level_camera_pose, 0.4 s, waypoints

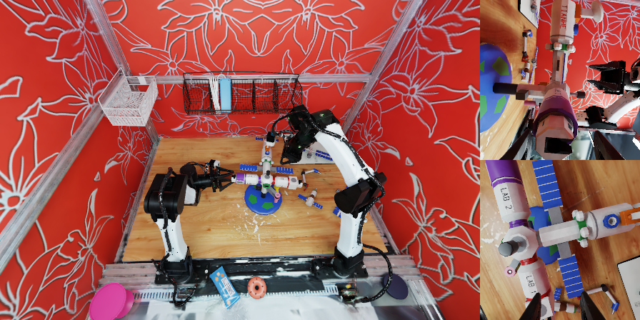R 184 612 517, -32 94 13, 33 -2 95, 38. L -34 707 489, 98 -1 17, -3 -99 10, 59. Camera 863, 0 77 64, 100 -1 0
R546653379468594513533498595038 L491677372598499517497401510059

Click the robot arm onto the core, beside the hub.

R584665393489599511549496587039 L481669385595506530505400506060
